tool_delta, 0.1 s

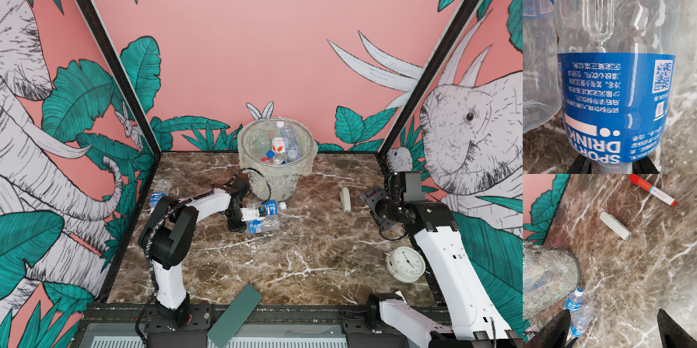R 344 635 391, -3 81 58, 54 50 -67, 75. L -75 849 428, 17 98 4, 19 0 -98, 30. Camera 884, 0 77 64, 100 -1 0

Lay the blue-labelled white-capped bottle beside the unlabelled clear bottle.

R488580504472494540495 L496504504499499500488
